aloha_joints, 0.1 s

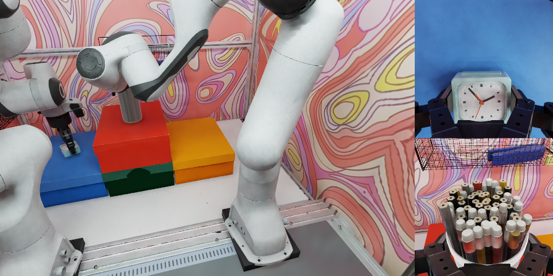R joints 55 -14 1 -140 -79 126 72, 416 47 368, 88 -13 -46, -14 -99 0, 73. L joints 52 -8 -55 -153 -16 148 32, 416 299 141, 1 -3 -100, -91 -41 0, 59. Camera -460 -37 644, 83 -21 -52, -25 -97 0
[0.915, -0.146, -0.957, -2.676, -0.276, 2.585, 0.562, 0.69, 0.969, -0.240, 0.021, -2.447, -1.385, 2.192, 1.252, 0.86]

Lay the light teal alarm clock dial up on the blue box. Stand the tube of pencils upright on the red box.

[0.912, -0.152, -0.955, -2.678, -0.282, 2.580, 0.565, 0.42, 0.970, -0.235, 0.021, -2.448, -1.381, 2.193, 1.255, 0.86]
